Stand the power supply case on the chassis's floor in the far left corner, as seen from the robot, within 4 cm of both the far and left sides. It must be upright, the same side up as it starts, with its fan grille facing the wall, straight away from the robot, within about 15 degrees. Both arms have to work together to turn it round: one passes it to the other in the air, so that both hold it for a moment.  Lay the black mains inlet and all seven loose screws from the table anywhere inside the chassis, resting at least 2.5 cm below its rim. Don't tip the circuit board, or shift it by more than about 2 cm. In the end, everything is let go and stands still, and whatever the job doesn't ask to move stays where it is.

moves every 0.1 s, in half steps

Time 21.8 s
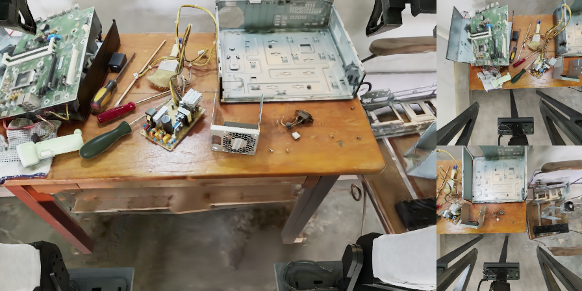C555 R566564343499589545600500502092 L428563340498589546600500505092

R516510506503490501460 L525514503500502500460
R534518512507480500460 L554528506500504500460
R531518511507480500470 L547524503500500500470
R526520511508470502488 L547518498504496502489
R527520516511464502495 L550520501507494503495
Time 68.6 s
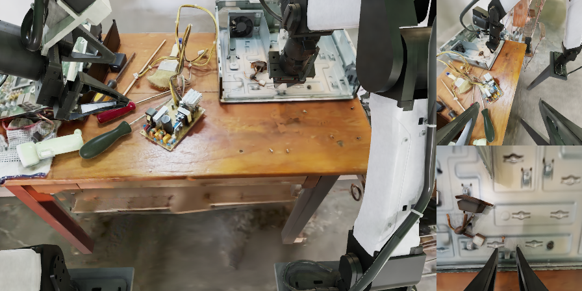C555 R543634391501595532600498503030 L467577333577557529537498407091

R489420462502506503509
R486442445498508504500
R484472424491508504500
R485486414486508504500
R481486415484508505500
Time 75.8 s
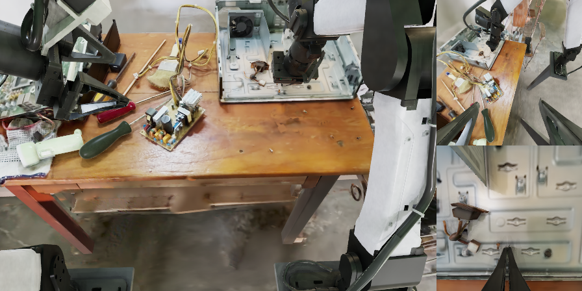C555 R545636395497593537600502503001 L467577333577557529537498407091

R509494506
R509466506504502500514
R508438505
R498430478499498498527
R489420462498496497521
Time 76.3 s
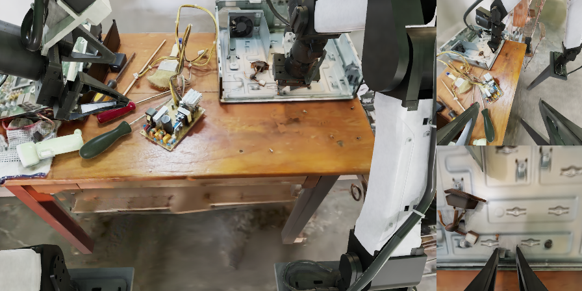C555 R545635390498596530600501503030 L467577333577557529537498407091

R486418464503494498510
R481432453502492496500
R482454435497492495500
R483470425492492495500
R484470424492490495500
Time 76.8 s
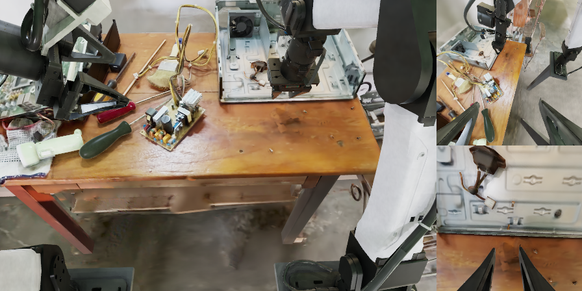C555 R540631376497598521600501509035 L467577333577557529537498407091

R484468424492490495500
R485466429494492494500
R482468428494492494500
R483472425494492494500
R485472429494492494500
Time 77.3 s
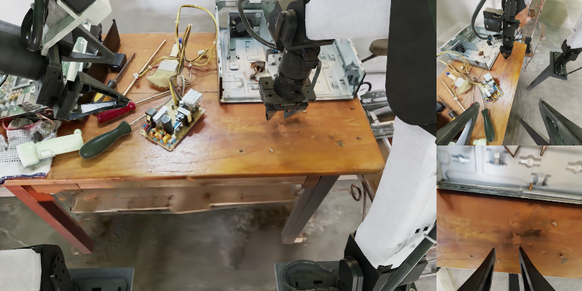C555 R535630359498600510599500516035 L467577333577557529537498407091

R487478428492492495500
R486484430492492495500
R487488432494494494500
R492486455
R499496477503500498500
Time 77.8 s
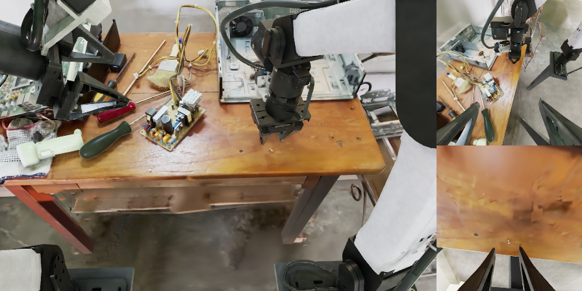C555 R531631346501600501597499522035 L467577333577557529537498407091

R505506492504500500500
R505514492
R503514498503500498500
R502512496
R502512499
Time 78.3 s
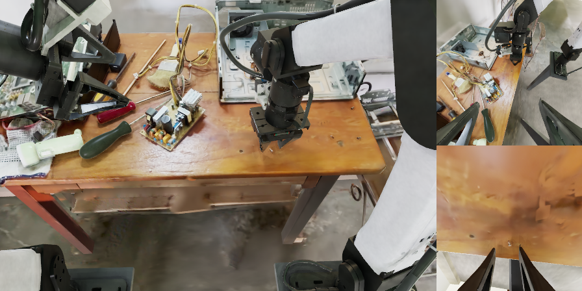C555 R531634344501600500598499522035 L467577333577557529537498407091

R502516496
R504516495
R504516495501498497500
R503514498
R504508500
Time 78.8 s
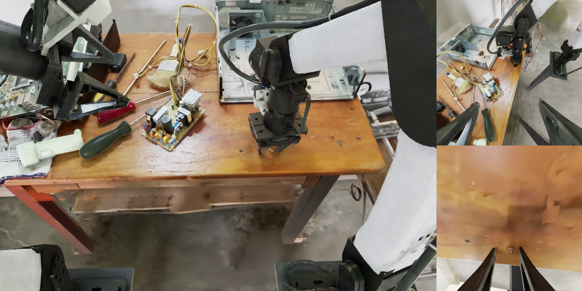C555 R531637343501600500598499522035 L467577333577557529537498407091

R504504500
R504504500
R504504500
R504504500
R504504500
R504504500
R504504500
R504506500501498497470
R504506500501498497470
R503506498499498498488
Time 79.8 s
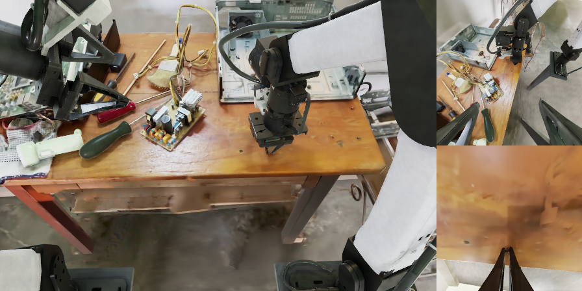C555 R531637344502600501598498522005 L467577333577557529537498407091

R502506496
R502506496
R502506496
R502506496499498498505
R502506496
R502506496
R502506496
R503472493503494498500
R502440489507490496500
R510416520517480496500
R517396563531474497500
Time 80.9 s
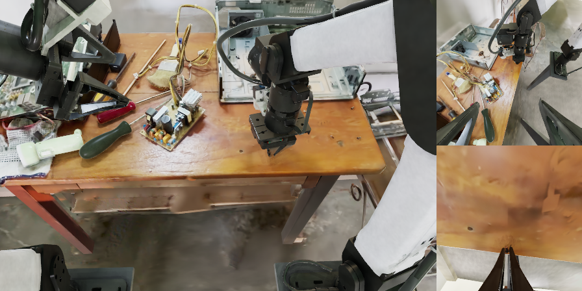C555 R531633341502600500596498527005 L467577333577557529537498407091

R524414599536474496500
R534436611533476495500
R542458609529478493500
R534472585522482493500
R534478583518482491500
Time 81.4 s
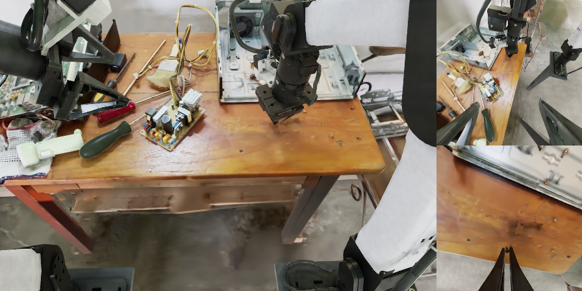C555 R535627356502599513592493539005 L467577333577557529537498407091

R535476592521482491500
R540472610526480493500
R535472584521484491500
R537472583519484493500
R538472592521482491500
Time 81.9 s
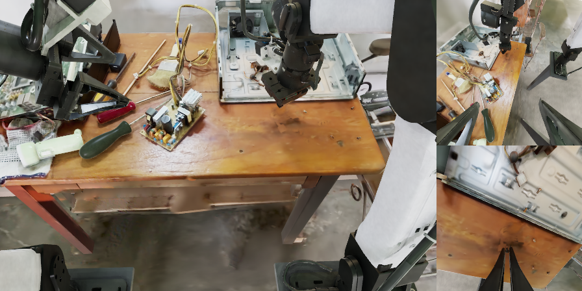C555 R539627368502598521588489547005 L467577333577557529537498407091

R543472608523482492500
R535474584519484493500
R534480583520484494500
R536484589522482493500
R542488602525482494500
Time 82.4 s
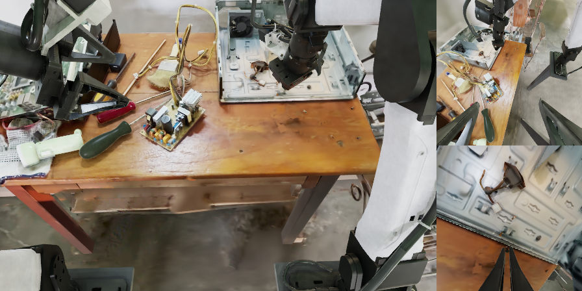C555 R544629386502595532582480554005 L467577333577557529537498407091

R534486575517486494500
R528504563516484495500
R521522562519482497500
R522520552517486496500
R521510525508492497500
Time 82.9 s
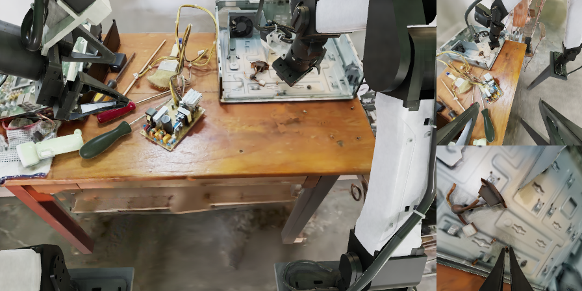C555 R547634397501591541576473559005 L467577333577557529537498407091

R516496511
R515490509504498500514
R514490507503498501511
R515492505502500499506
R516492506
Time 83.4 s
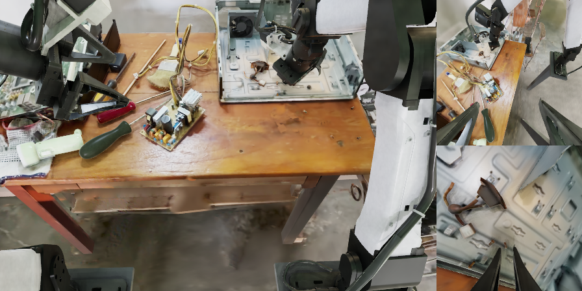C555 R548635398500591542575472560017 L467577333577557529537498407091

R513492506
R508492505
R503462505
R502432506
R503402498498498501519
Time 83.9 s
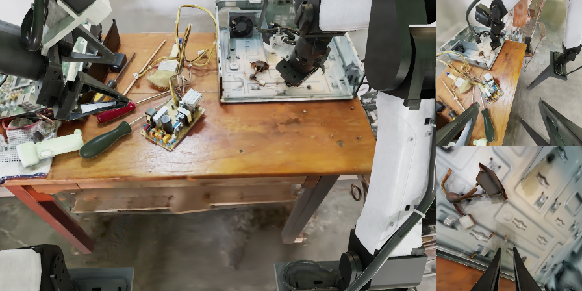C555 R550634394501593536575476562021 L467577333577557529537498407091

R507376493498498501519
R515396471493496500509
R519418459490494499500
R514446467493494500500
R514462460488494500500
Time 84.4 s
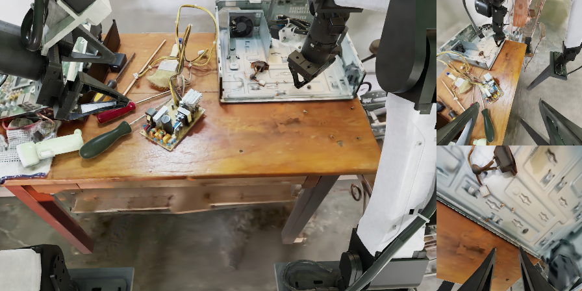C555 R553625384501598519573486567035 L467577333577557529537498407091

R516464447481494500500
R513462458486494500500
R513480472493494500500
R509498477494494499500
R507506474493496500500
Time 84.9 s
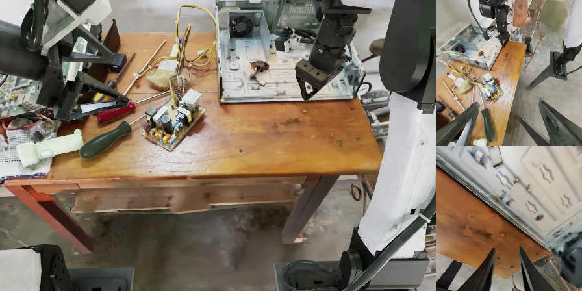C555 R556626375501600505571495570035 L467577333577557529537498407091

R504522476493496500500
R502528484
R501532490
R500532496496500500500
R498532494
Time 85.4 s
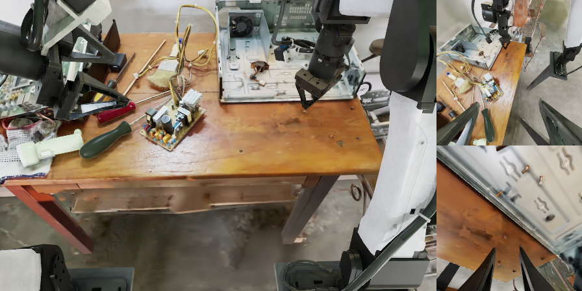C555 R557631373501600503570497571035 L467577333577557529537498407091

R500532493
R498530494
R498528494
R500528493
R499528491
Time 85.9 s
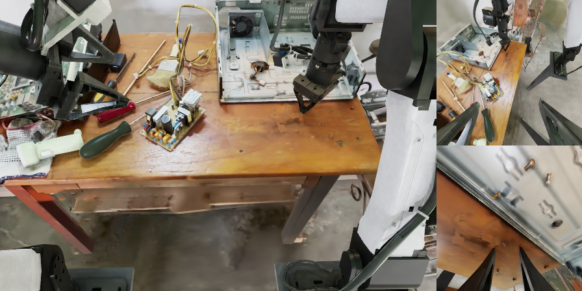C555 R557635374501600503570497571035 L467577333577557529537498407091

R499522491
R499516491
R500512493
R498510494
R498508494
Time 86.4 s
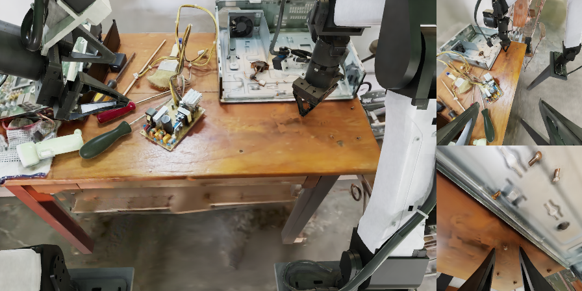C555 R557637373501600502570498571035 L467577333577557529537498407091

R500506496
hold
hold
hold
hold
R500502500499500498470
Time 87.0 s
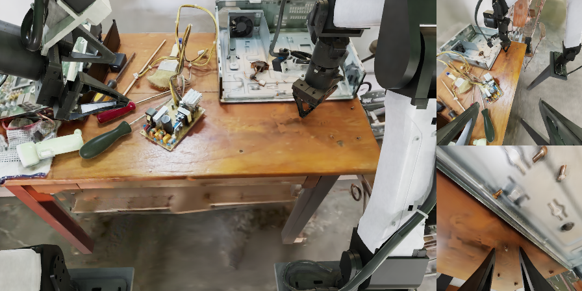C555 R557637373501600501570498571026 L467577333577557529537498407091

R498502501499500498470
R498502501500500500488
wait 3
R499474498502502499506
R500446496503506501500
R499412503510512501500
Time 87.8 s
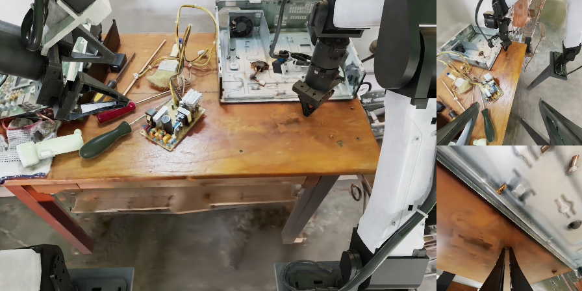C555 R557637370501600497571501571005 L467577333577557529537498407091

R500378519518520502500
R501384568533528503500
R504408602538534504500
R504442581529530505500
R504468576522530505500
